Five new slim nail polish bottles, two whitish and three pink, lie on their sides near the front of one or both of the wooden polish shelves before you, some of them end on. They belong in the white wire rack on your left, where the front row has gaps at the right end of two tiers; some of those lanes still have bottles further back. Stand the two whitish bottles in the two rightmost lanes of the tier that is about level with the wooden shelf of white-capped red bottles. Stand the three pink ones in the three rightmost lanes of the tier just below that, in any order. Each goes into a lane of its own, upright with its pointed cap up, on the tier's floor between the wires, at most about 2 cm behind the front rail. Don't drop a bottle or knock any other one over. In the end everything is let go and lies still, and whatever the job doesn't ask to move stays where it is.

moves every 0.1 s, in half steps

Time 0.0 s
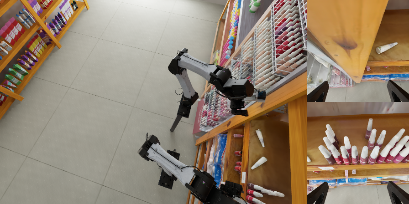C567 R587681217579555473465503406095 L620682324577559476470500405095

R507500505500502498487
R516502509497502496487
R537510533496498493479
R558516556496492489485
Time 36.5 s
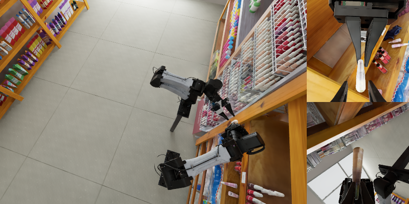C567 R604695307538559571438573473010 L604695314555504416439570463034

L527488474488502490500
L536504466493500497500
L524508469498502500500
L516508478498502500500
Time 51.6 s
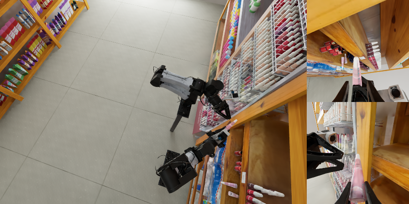C567 R601704303578492562562502422022 L602699314552516416482406471030

hold
L500504500
L500504502
L500506500
L500504500
L500504500
L500504502
L500504500
L500504500
L511494492499502496500
L519482482496504493500
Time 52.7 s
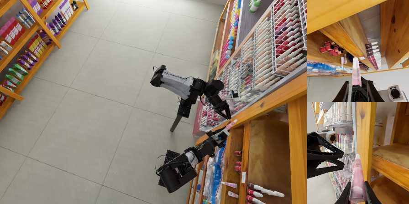C567 R601704303578492562562502422022 L602699313552516416482406471030

L531488469497502495500
L537490460497502495500
L525496462497502496500
L516500470498502498500
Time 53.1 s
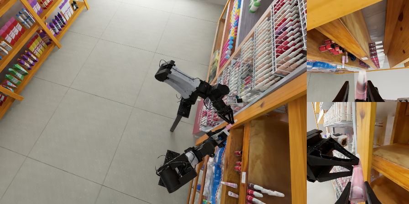C567 R601704303578492562562502422022 L606702307548520414486406470030

L507490484497500495500
L505486493496500493500
L505488497496500493500
L504488499497500495500
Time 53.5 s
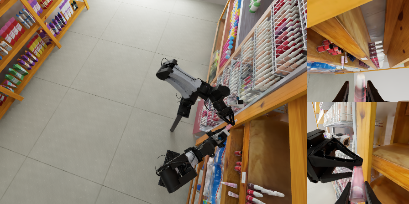C567 R601704303578492562562502422022 L607702306548519414485406470030

L504490499
L502492498
L502492498
L502496500
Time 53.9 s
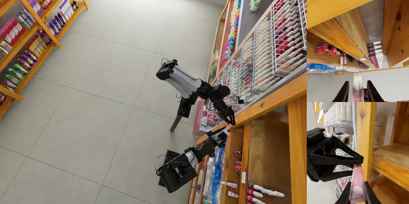C567 R601704303578492562562502422022 L607701306548518414483406471030

hold
hold
hold
hold
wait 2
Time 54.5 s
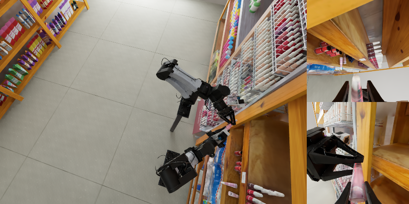C567 R601704303578492562562502422022 L607700306548517414483406472030

L498502500500500500470
L498502500500500500470
L498502500500500500485
L498502500500500500485
L498502500500500500485
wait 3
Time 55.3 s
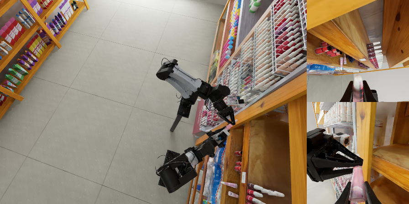C567 R601704303578492562562502422022 L607701306548517414483406471016

hold
hold
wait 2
R500502500500500502514
R500502500500500502511
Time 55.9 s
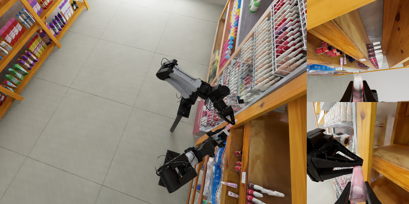C567 R601704303578492562562502422028 L607701306549517414483406471016

R500502500500500502509
hold
hold
hold
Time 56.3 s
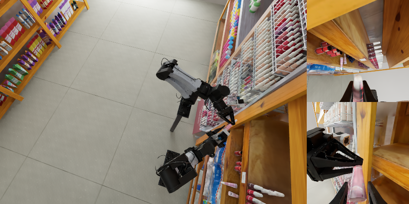C567 R601704303578492562562502422032 L607701306549517414483406471016

R498502500
R496504499498498502500
R482520491495498507500 L496502499500504502490
R470532484492496512500 L490506500500506502490
R454548466488496521500 L485510515505512497490
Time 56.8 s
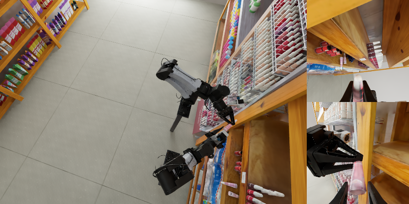C567 R599706301578495562562503422032 L607701306548517414483406472016

R446560454485494527500 L482514530512518489490
R453574430485504538500 L494524552524516467490
R463594409483516546500 L500534559537516450490
R479610388484534552500 L506548568549516431490
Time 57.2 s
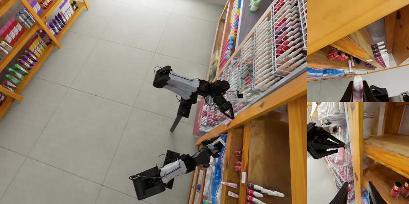C567 R593708287583504556556505417032 L610704317552519417469413461016

R486620372485548556500 L509554574557516419490
R494628369487558558500 L514560581564516412490
R498626368489560555500 L519560582568516411490
R501626365488564553500 L521558582569514408490
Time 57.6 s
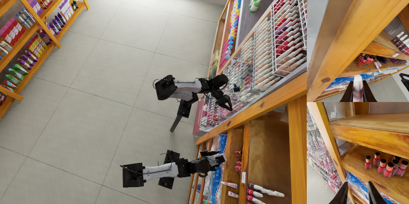C567 R593720266593524529527510404032 L616714334563524426445446436016

R504612358487568547500 L523552581571514406490
R506604360486568544500 L529542582568510411490
R506600360486568542500 L537528582563504416490
R504582381489558535500 L539516561548498433490
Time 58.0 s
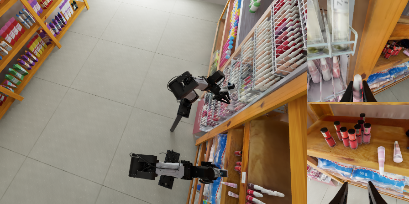C567 R592742244584554495490507401032 L623726349573523436437485424016

R508556400489548525500 L535508544532494447490
R515518434492530510500 L524506516518498466490
R524490456493518497500 L515508503506498480490
R523476475494508491500 L507504496502500489490
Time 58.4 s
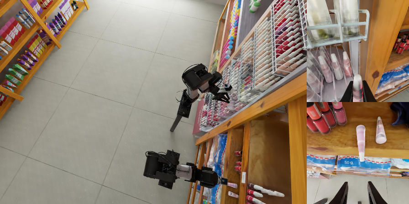C567 R591752235574565482474503403032 L625731352577519439438498422016

R520478486494504491500 L501506494498502498490
R516480489494504491500 L501498496
R516480489494504493500 L499498496
R514480491496502493500 L499500496
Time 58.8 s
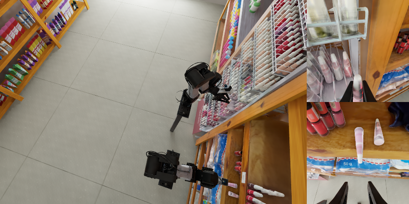C567 R591751235574565481473502404032 L626731352577518439438499421016

R514482491496502493500 L499500496
R513484493497502495500 L499500496
R509490494 L499500496
R505494497 L499500496
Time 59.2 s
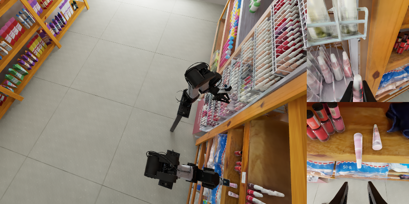C567 R593749234575562480473502404032 L626731352577518439438499422016

hold
hold
hold
hold
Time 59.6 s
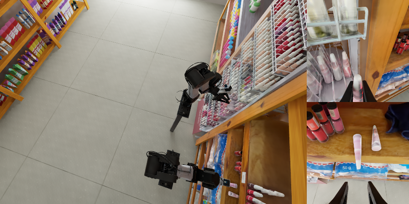C567 R593749233576562479472502404032 L626731352577518439438498422016

R516488497498498488500 L502494498501504494490
R535472493495498476500 L503488495504508489490
R551478490494496471500 L518480498507506482490
R561484488492494469500 L531472500508502478490
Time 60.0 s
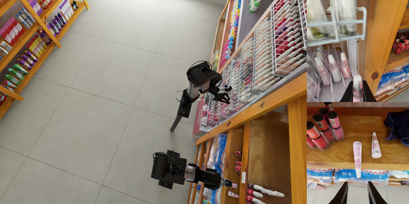C567 R598749232579557478472502404032 L626731351575517436436499423016

R556506487493492475500 L540476498506500480490
R555514489493492477500 L547478499504496481490
R543516491495492485500 L547484499503494483490
R534514495496492491500 L544490493502496487490
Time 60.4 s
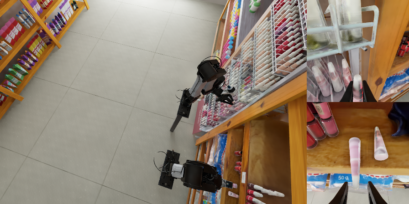C567 R603757230579557478472502404032 L632731349575514435434500425016

R522498500496492491500 L529492494502498489490
R509498504499494494500 L520492496502498491490
R501500506500494498500 L510494500502498491490
R497502507 L506494501504498489490
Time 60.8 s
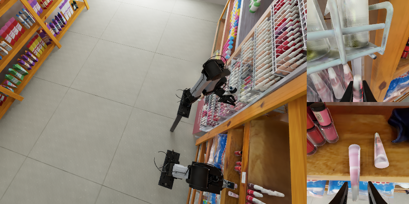C567 R605757229581553477472502404032 L635731348575512435434502425016

R495504507500494502500 L502512502504498497490
R495506507500494502500 L500530502503498504490
R495506507500494502500 L498534502504498507490
R495506507500494502500 L498534502504498509490
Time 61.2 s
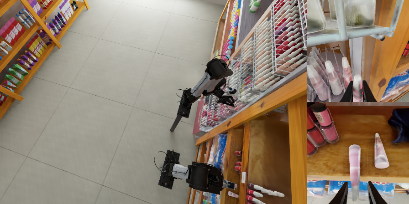C567 R605756229582553478473502404032 L635736348574515435434499425016

R495506507498494502468 L498516502507498503490
R495506505498496502468 L500508502
R495504505500498502488 L501504504505498497490
R493506504500500502490 L501504504
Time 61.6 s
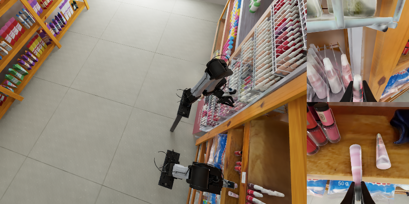C567 R605757229582553479475502403011 L635737348574516434434498425016

R493506504500500502490 L501502504
R493506504501500504490 L501502504
R485510505502500508490 L501502504
R476514505503500514490 L501502504
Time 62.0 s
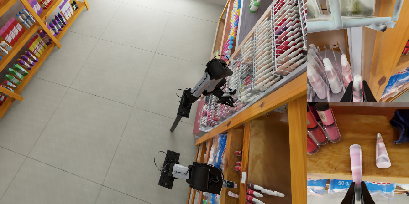C567 R605757229582553479475502403011 L635737348574516434434500425016

R471500506503500514490 L501502504
R467486509505500513490 L500502502
R479472506501500504490 L500502502
R494466501499500496490
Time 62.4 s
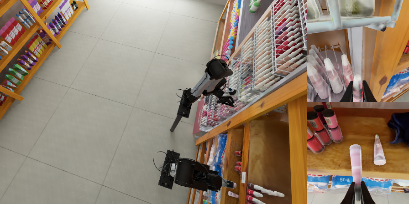C567 R602752230582553480475502403011 L635737348574516435434501425016

R496486501
R496498501
hold
R500494500
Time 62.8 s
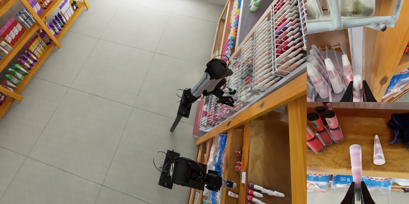C567 R602752230581554480475502403011 L635737348575516436434502424016

R502492500
R502492498
R502492500
R502494500
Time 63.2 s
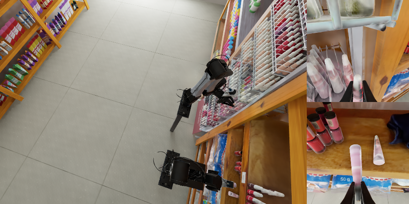C567 R602751230582554480475502403011 L635737348575516436435502424016

hold
hold
hold
hold
R488504502500502502490 L500502500498500502514
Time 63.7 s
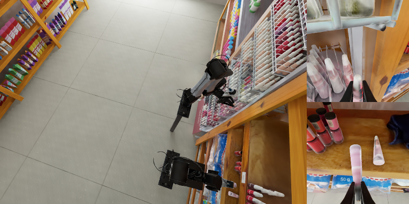C567 R602751231582554480475502403011 L635737348575516436435502424017

R475508505501502504490 L500502500498500502507
R427534521511508522490 L500502498498500502505
R388558533522514540490 L500502498
R394534560538518547490 L492502500498502502500
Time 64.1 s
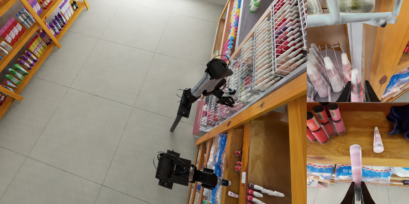C567 R593751234579559481474505404011 L635737348574517435434500424023

R410512579552524553490 L484504501497506505500
R451476610566520556490 L467502507495508507500
R482448624575520560490 L454496513494510509500
R496436633581520565490 L443484512501510504500
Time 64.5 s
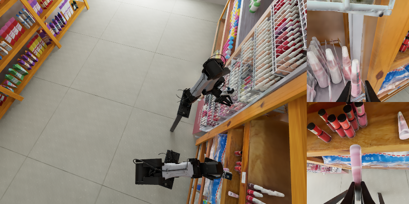C567 R593740253569573501471529409011 L631737351574519435435496424023

R498434641583518567490 L436480507504512501500
R497434646583516569490 L425470483518518500509
R500424649584514565490 L415464464527522503509
R506420650584514565490 L417440435539526500508
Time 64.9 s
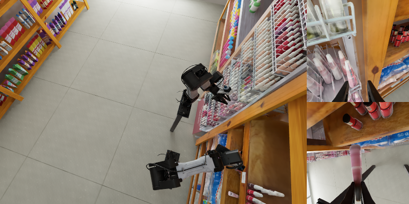C567 R598726276548582531457553427011 L623731351572523435432510428032

R506414652584512565490 L418420417549528498500
R513414644580510561490 L428400396550526476500
R516414640575508556490 L443394389546522456500
R514434611558504545490 L452424393527518440500
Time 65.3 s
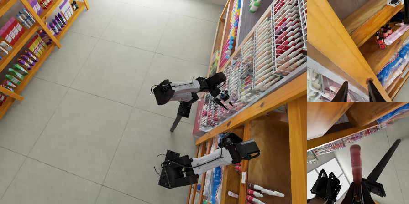C567 R603712298531574559441564451011 L613712333565524428427547450033

R510450588544502536490 L468444402510514431500
R502474553528500525490 L470470414501514436500
R500486531515500515490 L475470426497516444500
R499492516508500509490 L487470458494508462500
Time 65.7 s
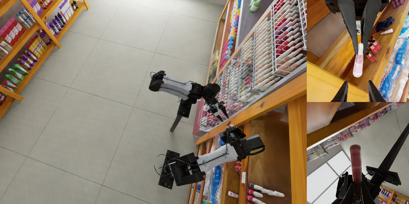C567 R604709305525569568434564460011 L604713316554512416432565466033

R502494512505500505490 L496476478496502478500
R502494512503498505490 L503476495495496487500
R502494512 L506480499496496489500
R502496510 L504482501496498491500
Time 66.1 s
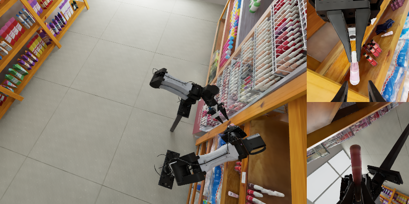C567 R605708306524568570433564461011 L604712314553509416435568466033

R497500505 L504482501496498491500
R496504501 L502482502496498493500
L502484502496498493500
L502486502497498495500
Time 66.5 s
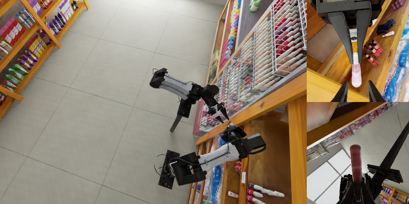C567 R604708307523568570432563461011 L604711314554508416437569465033

L500488502
L500490500
L500494500
hold
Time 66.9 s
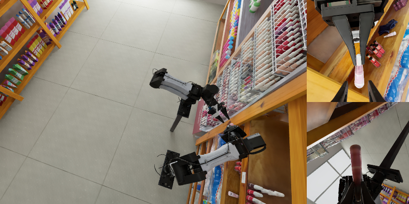C567 R604708307522568570432562461011 L604710314555506417438570465033

hold
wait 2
L509474494491498487500
L520448488485496477500
L532468475487496484500
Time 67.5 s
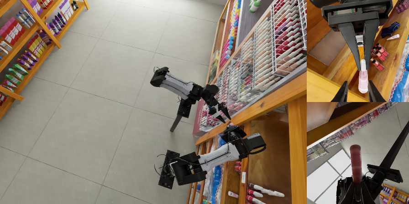C567 R604708307522568570432562461011 L605707313555501416441571462033

L540494465493496495500
L532518465499498504500
L520524469504500507500
L511504485
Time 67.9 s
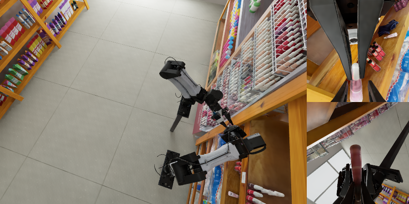C567 R604708307522568570432562461011 L609713307553507416435568465033

L507490494
L506484501497498495500
L504488499
L502490500
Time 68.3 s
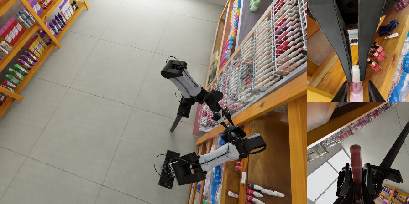C567 R604708307522568570432562461011 L610713306554506416436568464033

L502492500
L502494500
L502494500
L502496500
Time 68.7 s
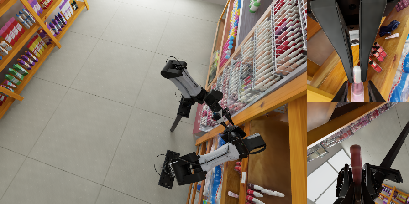C567 R604708307522568570432562461011 L610712306554506416437568464033

L502496500
L502496500
hold
hold
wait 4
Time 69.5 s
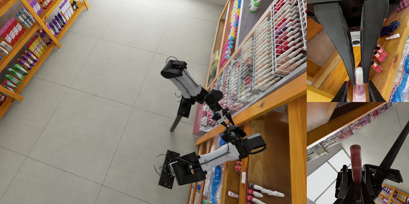C567 R604708307522568570432562461011 L610711306554505416437569464033

L500502500500500500467
L500502500500500500467
L500500500500500500484
L500500500500500500484
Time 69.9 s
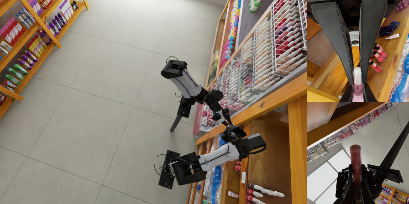C567 R604708307523568570433563461011 L610712306553505416436568464018

L500500500500500500484
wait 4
R500500500500500500514
R500500500500500500511
R500500500500500500509
hold
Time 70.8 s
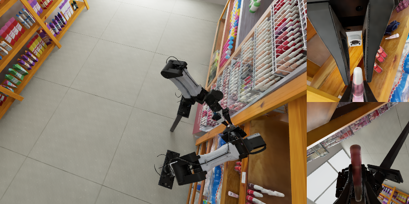C567 R604708307523568570433563461022 L610712306553505416436568464018

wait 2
R496500499
R493500497
R480490490499498504500 L496504499500504502490
R466482482499498506500 L490508500501508504490
R456472464496496503500 L485516515498512513490
R453460448497496495500 L478522533496516521490
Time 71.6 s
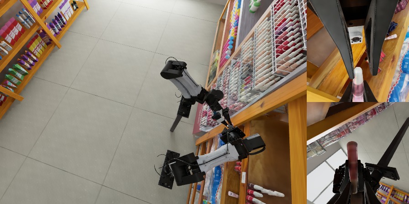C567 R601706305521569569433562459022 L610712308552506415435567465018

R459482417482496483500 L504522573491498528490
R466510393469496476500 L524526599488482531490
R479552367446500466507 L505560607481492559490
R490582351429504459507 L477590600472510585490
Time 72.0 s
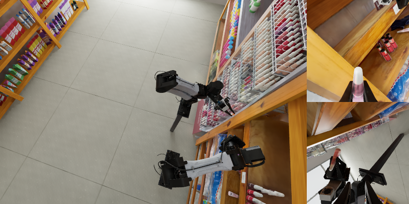C567 R598706289532574559442565450026 L617713327565508424434556450018

R497594344417506454507 L474594603465508591490
R507586343414504446500 L485576605462500585490
R517576343412504438505 L505544607463490567490
R523568342409504435500 L519536606463484559490
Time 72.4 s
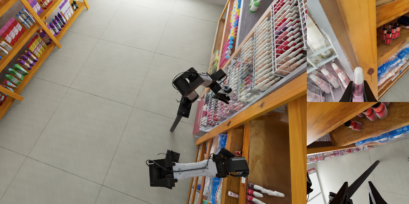C567 R596722267550582528455552428033 L622726351566527430425514435018

R529556343408504431505 L525526585468482533490
R534542346408504427500 L530512557475482509490
R533532349407504425506 L520500518480484492490
R529524351405502423500 L518498500481484487490
